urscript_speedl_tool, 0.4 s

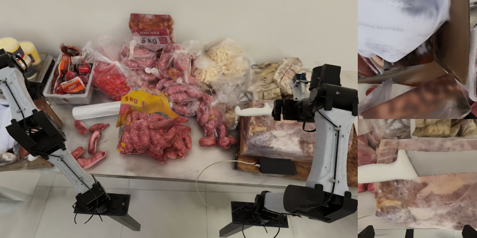R 373 609 411, 3 90 43, 100 0 -7, 94. L -571 675 503, -25 96 11, 8 -10 99, 81. Camera 914, 0 84 54, 100 0 0

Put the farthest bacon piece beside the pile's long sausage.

speedl(in_tool([0.000, 0.000, 0.000, 0.00, 0.00, 0.00]), a=5) # right
rq_move(1) # right
speedl(in_tool([0.000, 0.001, 0.001, 0.00, 0.00, 0.00]), a=5) # left
rq_move(66) # left
